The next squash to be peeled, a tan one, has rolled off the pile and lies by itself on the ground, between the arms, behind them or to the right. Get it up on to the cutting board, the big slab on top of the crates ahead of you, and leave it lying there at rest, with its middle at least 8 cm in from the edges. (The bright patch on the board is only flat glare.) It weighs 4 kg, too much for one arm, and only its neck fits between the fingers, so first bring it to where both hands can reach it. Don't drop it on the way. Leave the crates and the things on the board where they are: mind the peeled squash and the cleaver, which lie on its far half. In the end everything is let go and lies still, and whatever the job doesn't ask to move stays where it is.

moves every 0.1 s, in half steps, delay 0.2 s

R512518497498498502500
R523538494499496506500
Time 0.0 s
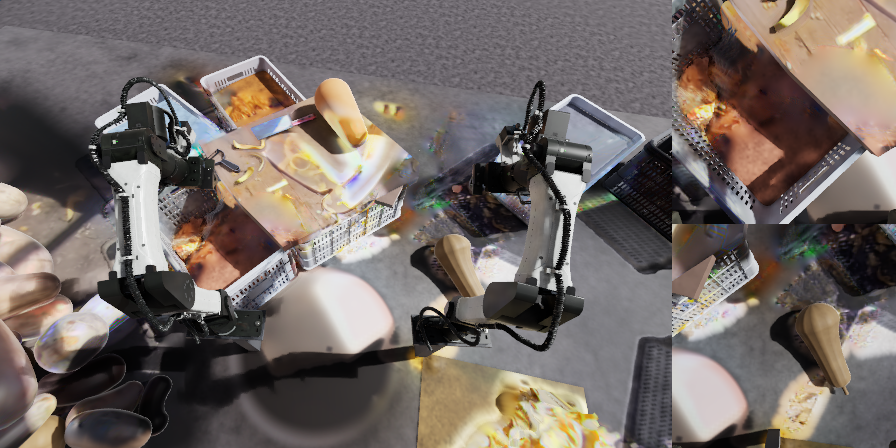C560 R598653370502589545600500496094 L420655378501590544600500499094

R535560488499494508500
R537562488503490510500
R533556492509484509500
R518526500513484507500
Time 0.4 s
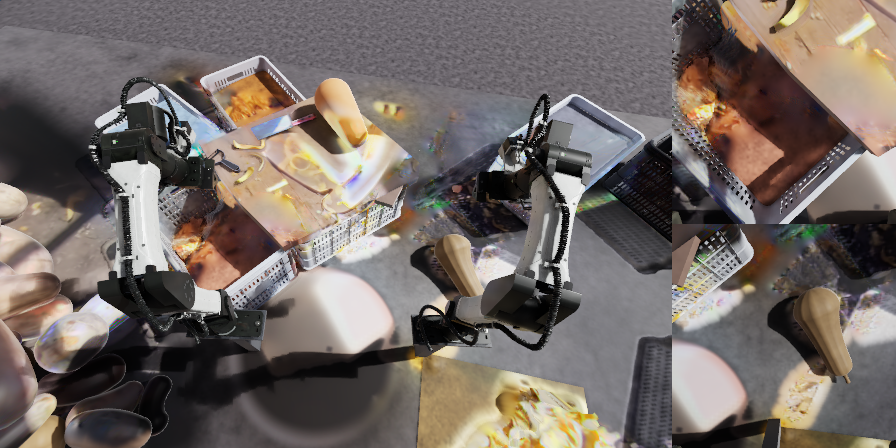C560 R602660368501592540600502493094 L420655378501590544600500499094

R518528502515482505500
R520536502515482507500
R531556493509484509500
R520536498509486507500
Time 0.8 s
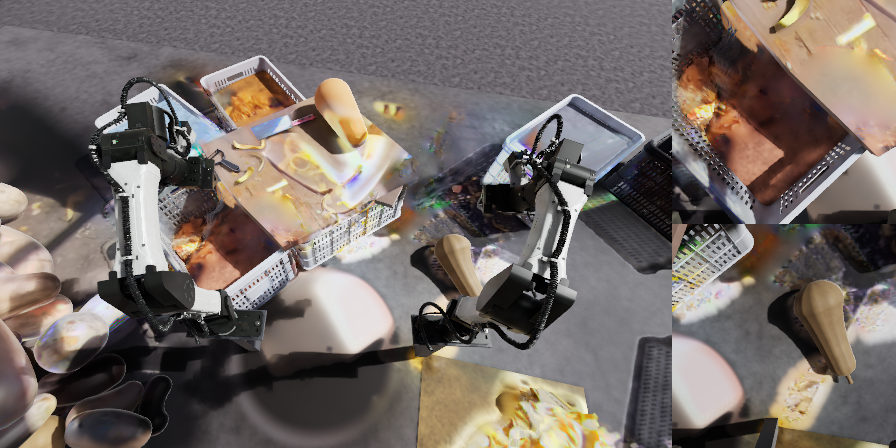C560 R609671366495592539600507496094 L420655378501590544600500499094

R518536502511484507500
R523550504511484509500
R534570494507486511500
R522552500505486510500
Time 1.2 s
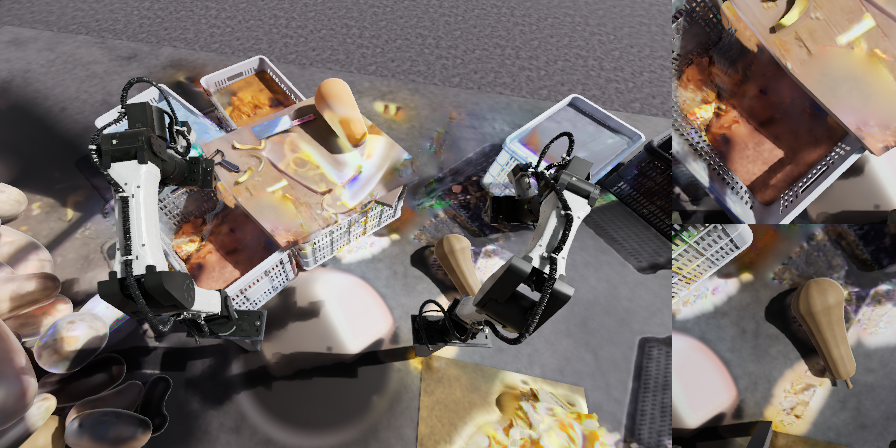C560 R614679364492591540600509499094 L420655378501590544600500499094

R520548502509486509500
R522550500511484509500
R529568491509486513500
R518552496507488511500
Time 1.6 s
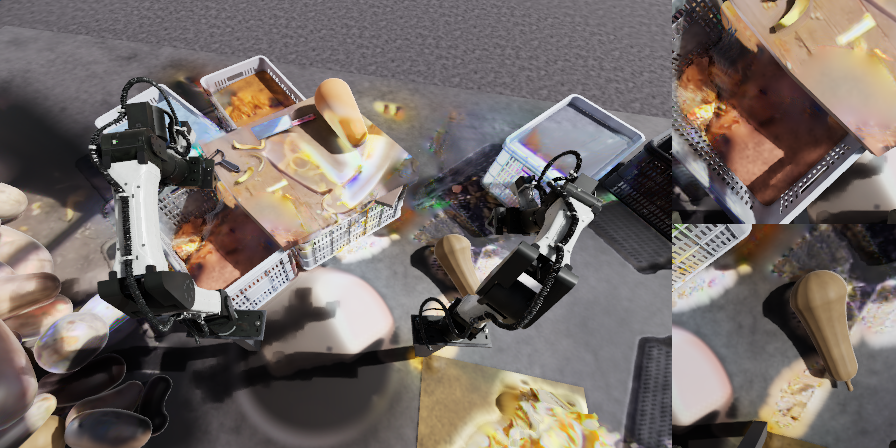C560 R620689362487591539599513502094 L420655378501590544600500499094

R516550498509486509500
R520552496511486509500
R527570489511488513500
R515554492509490511500
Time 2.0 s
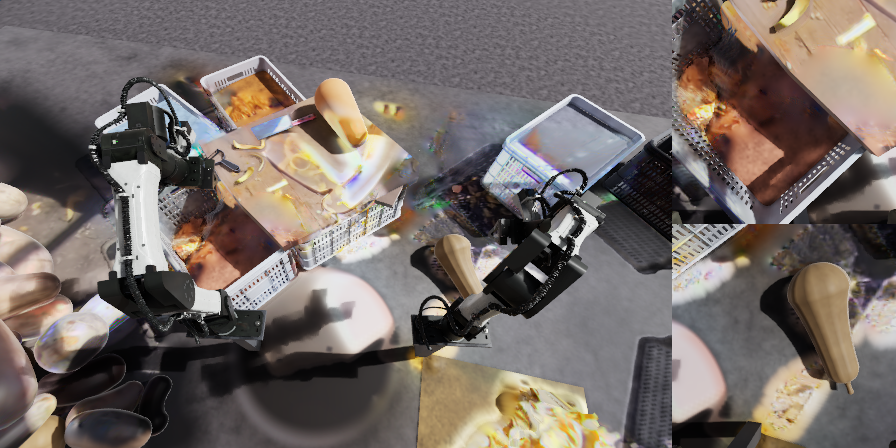C560 R625698360483590539599516505094 L420655378501590544600500499094

R511552493511488511500
R515552494513488509500
R521570486511490513500
R509554489509492513500
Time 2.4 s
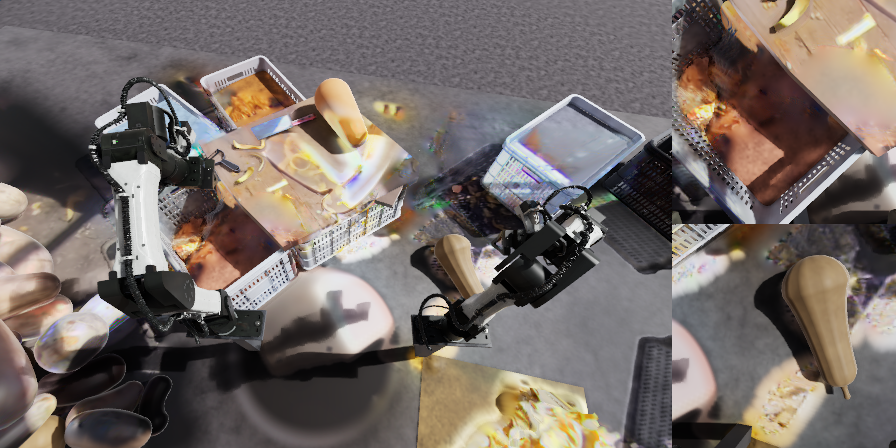C560 R631708357479589540598519508094 L420655378501590544600500499094

R507552491511490511500
R511554491515490510500
R514572482514490515500
R505554485511492513500
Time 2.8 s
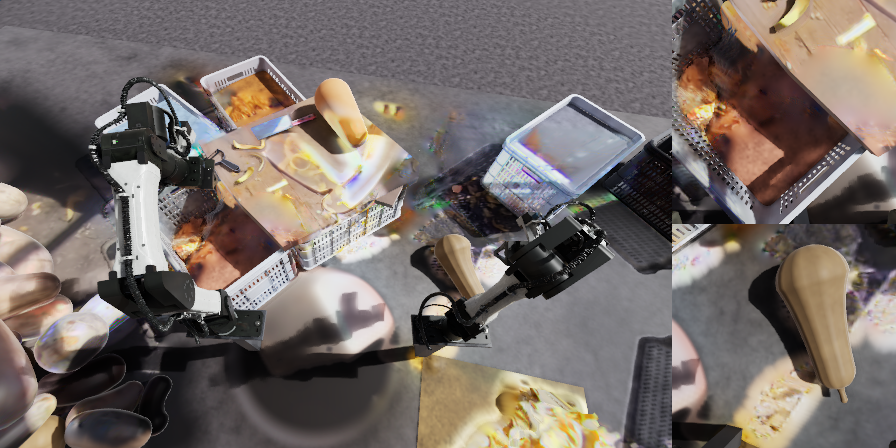C560 R635717355476588541597521511094 L420655378501590544600500499094

R503552490513492511500
R505552491515490510500
R508572483516492514500
R503552488513494513500
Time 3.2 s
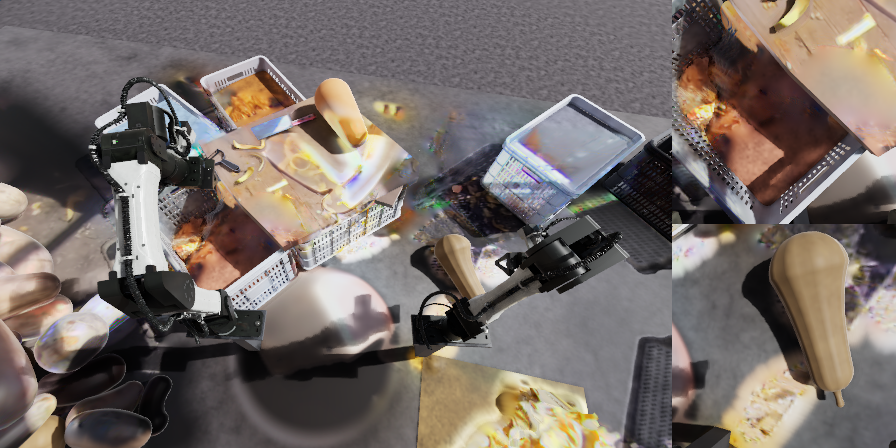C560 R640728352473586542596524514094 L420655378501590544600500499094

R509546493515494508500
R515546494517492506500
R519566490517494508500
R513546493515496508500
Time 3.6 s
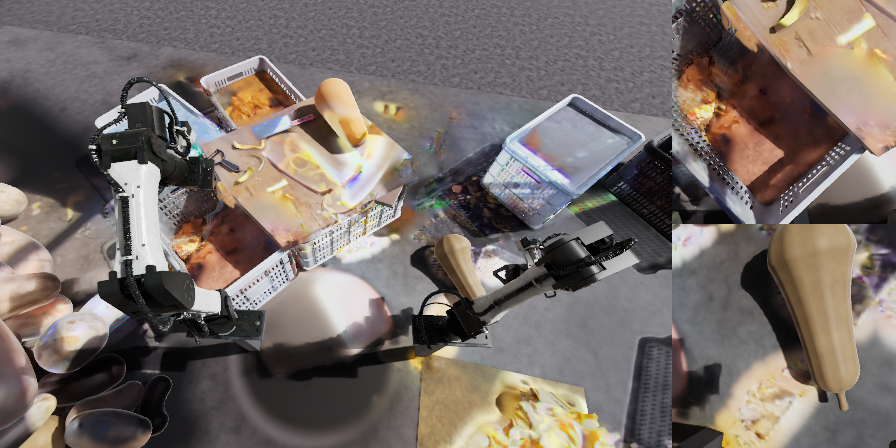C560 R641740348468584543595527517094 L420655378501590544600500499094

R514544495517496506500
R518546496517494506500
R519566492517494508500
R507548493515496510500
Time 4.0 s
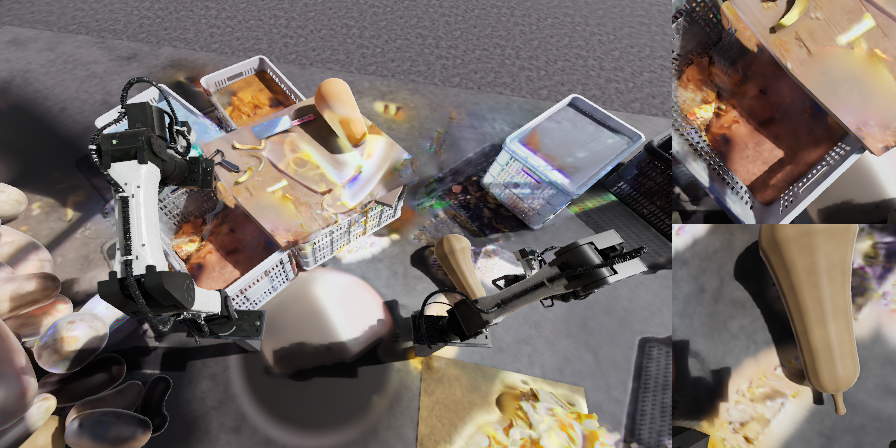C560 R644750345466582545594529519094 L420655378501590544600500499094

R503548492515496510500
R505550493517496508500
R509568491517496510500
R497548492515498510500
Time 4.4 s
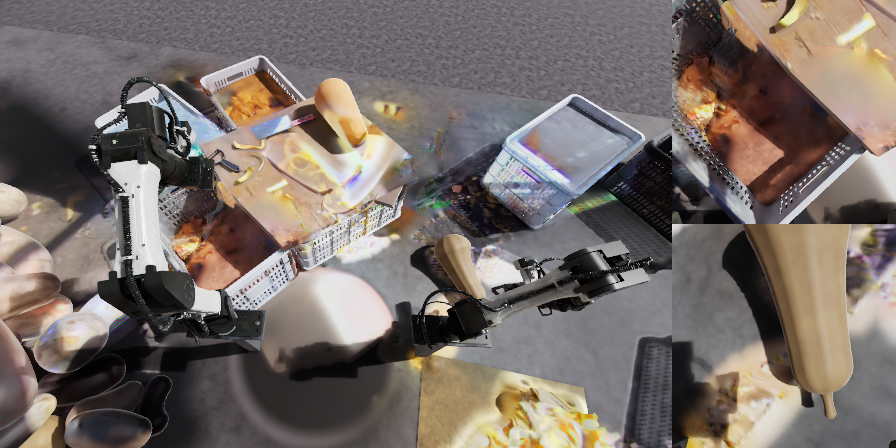C560 R648761342464580547593529522094 L420655378501590544600500499094

R493548495515498512500
R498550496517498510500
R501570494519498512500
R487550493516498514500
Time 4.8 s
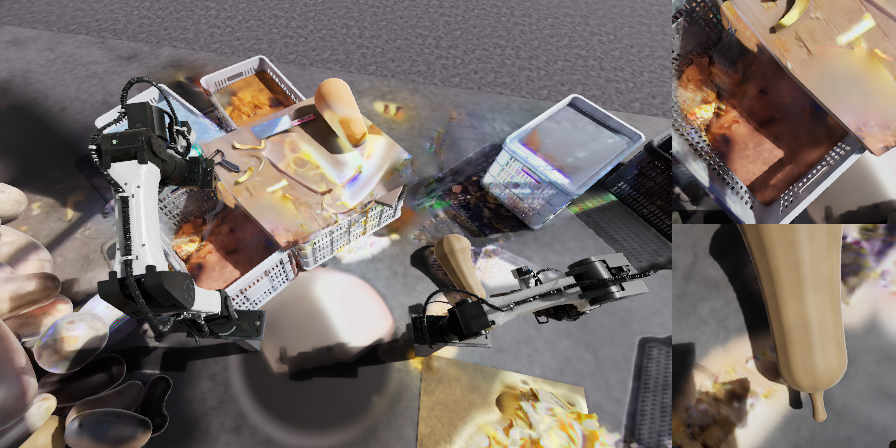C560 R650770340462579549592529524094 L420655378501590544600500499094

R482548498516498514500
R482550504520496514500
R484562504520498516500
R474548501518500518500
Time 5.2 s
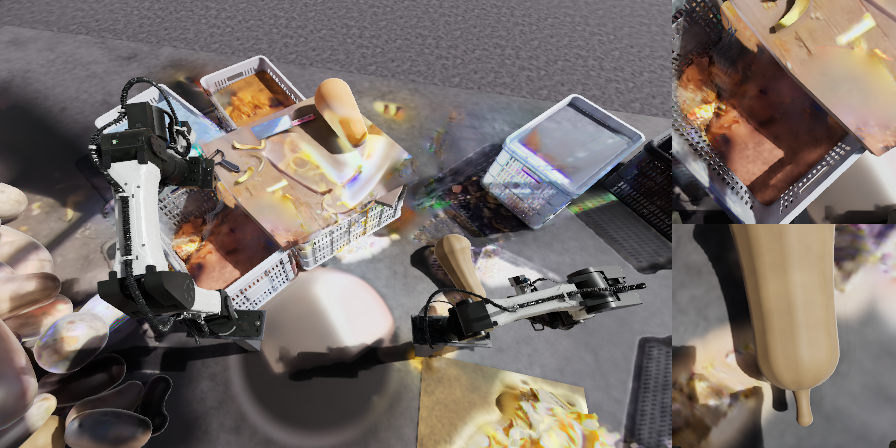C560 R653783338461577551592528528094 L420655378501590544600500499094

R462532506516500522500
R463520514516498520500
R464518518516498520500
R455514517517500524500
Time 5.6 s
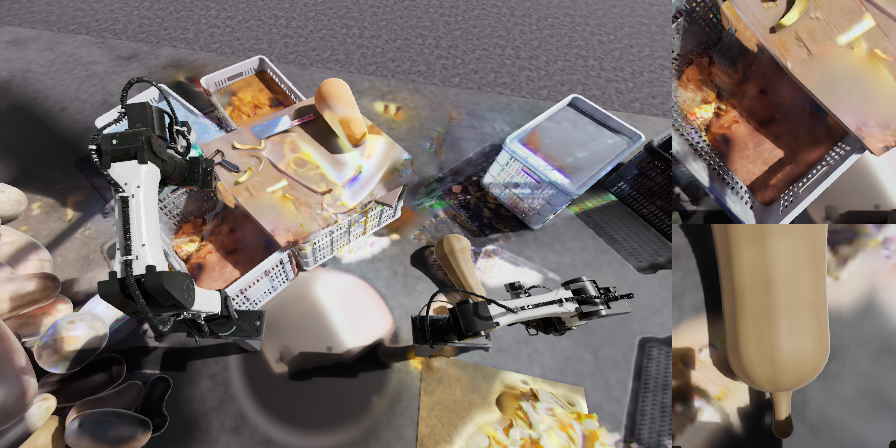C560 R654794338461574554592526531094 L420655378501590544600500499094

R453508515515500525500
R454500517513500525500
R454494519513500525500
R454492519513502525500
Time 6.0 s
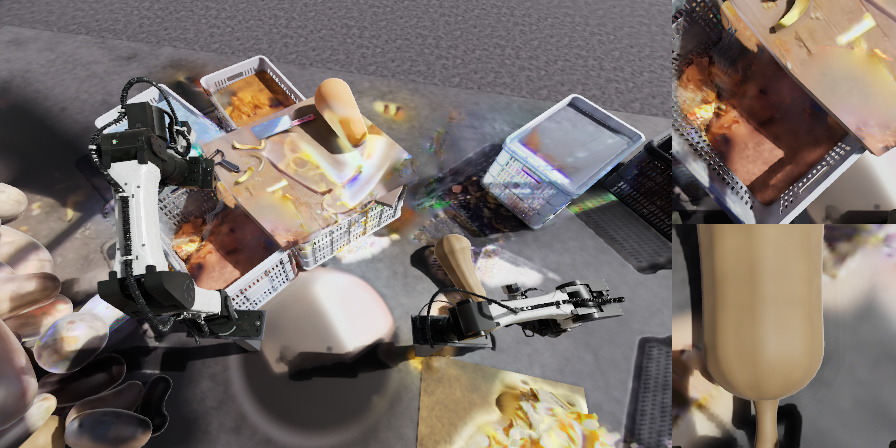C560 R654799339460572557591524533094 L420655378501590544600500499094

R452494521513500525500
R448496522513500525500
R452492519511500525500
R455488515508500523500
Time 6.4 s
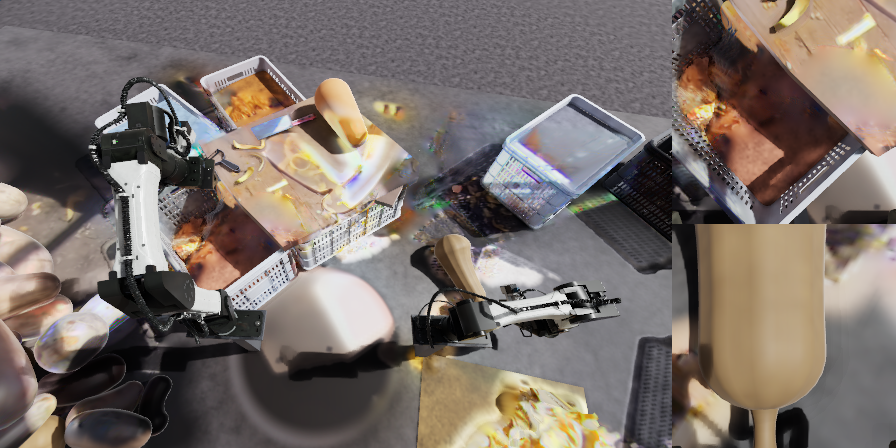C560 R653801340459570559591524534094 L420655378501590544600500499094

R459484512508502523500
R461482512508502521500
R461484512506502521500
R461484510506502521500
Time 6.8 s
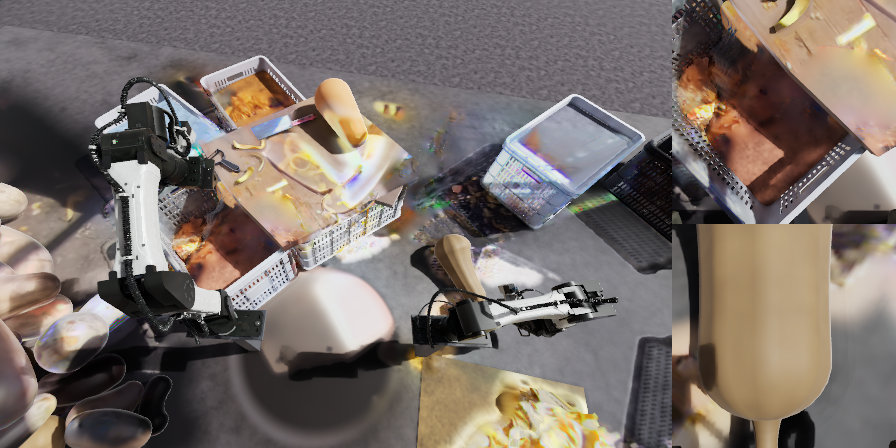C560 R652802341459569559590524535094 L420655378501590544600500499094

R461486508504500522500
R466488504504500520500
R476488501501500514500
R488490499501500508500
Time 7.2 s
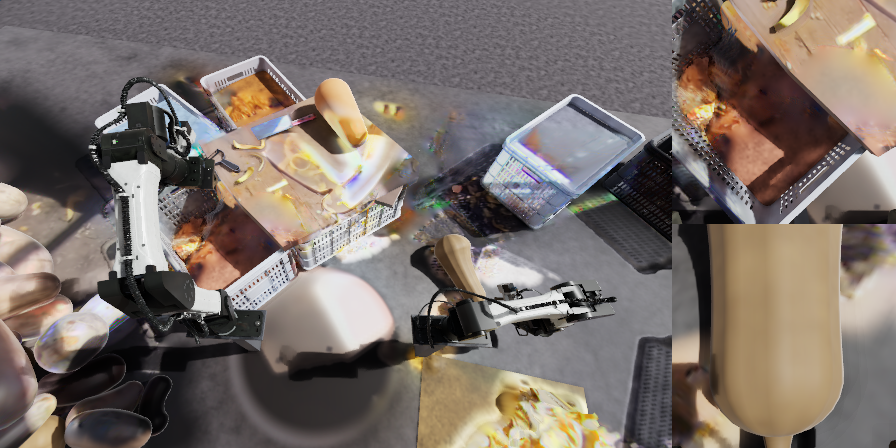C560 R650801342456566561590527535094 L420655378501590544600500499094

R496492498
R498496498
hold
hold
